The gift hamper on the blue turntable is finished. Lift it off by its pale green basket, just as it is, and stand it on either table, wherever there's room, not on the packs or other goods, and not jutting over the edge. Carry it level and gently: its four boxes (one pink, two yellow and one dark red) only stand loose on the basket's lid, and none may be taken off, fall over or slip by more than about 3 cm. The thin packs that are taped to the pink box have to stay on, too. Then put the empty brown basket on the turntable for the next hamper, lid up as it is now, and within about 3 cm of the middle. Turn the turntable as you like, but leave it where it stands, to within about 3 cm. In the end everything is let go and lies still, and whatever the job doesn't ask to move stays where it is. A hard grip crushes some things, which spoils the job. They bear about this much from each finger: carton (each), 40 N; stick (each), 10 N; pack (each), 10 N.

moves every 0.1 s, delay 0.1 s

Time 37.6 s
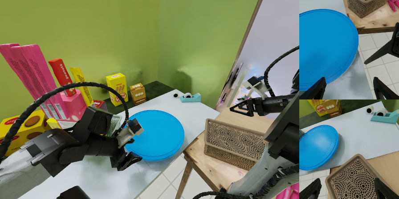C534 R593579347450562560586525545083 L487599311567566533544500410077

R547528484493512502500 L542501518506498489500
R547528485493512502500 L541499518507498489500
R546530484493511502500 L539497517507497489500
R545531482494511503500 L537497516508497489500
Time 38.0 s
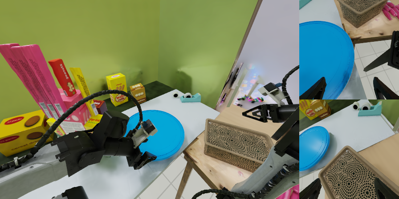C534 R606584342456563565590530532083 L501601314573560533540501409077

R545533482494511503500 L534497514507497489500
R544535481494511503500 L530493512508496489500
R543536480494511503500 L526492511507496491500
R540536480494510504500 L522492509506496492500
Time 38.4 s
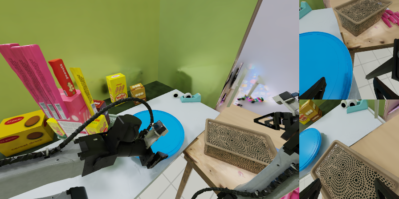C534 R617590337461562568591536519083 L511602316577553535539504408077

R531529485494507502500 L515495508504496494500
R526528487495506502500 L510492505504496495500
R522526487495505502500 L506489503503496495500
R522527486495505503500 L505489501503497496500
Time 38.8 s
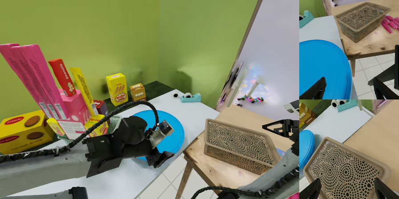C534 R625596332464563569591540511083 L516600316579548538540507409077

R522528486495505503500 L504488501502497496500
R519525488495504502500 L504488502502497496500
R515523490496503502500 L504487502502497496500
R514521491496502501500 L504486502502497496500
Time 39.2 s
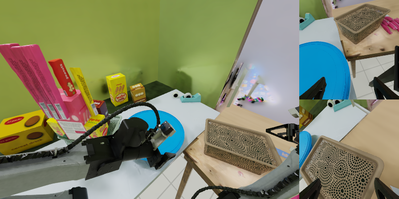C534 R629599330465562570590543507083 L516599315579547540541509409077

R514522490496503502500 L504484502502498495500
R514522489496503502500 L503485502502498495500
R514522489496503502500 L503486502501498496500
R512521490496502502500 L503488501501498496500
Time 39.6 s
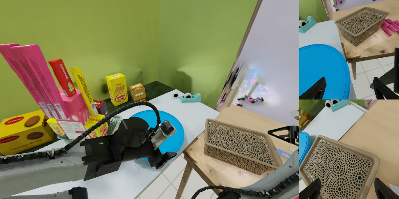C534 R631601329466562570590544505083 L517597315579545541541510409077

R510520492496501501500 L503489502500498497500
R509518494496501501500 L502493502500498497500
R508516494496501500500 L501494503500498498500
R508516494496501500500 L501495502499498498500
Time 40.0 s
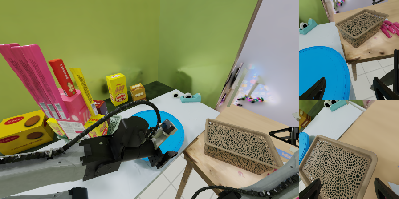C534 R632602328466562571589545503083 L518595315580544542541511410077

R507516494496501501500 L501495502499498498500
R506515495497500501500 L501495502
R504510496 L501497501
R502504498 L501498501
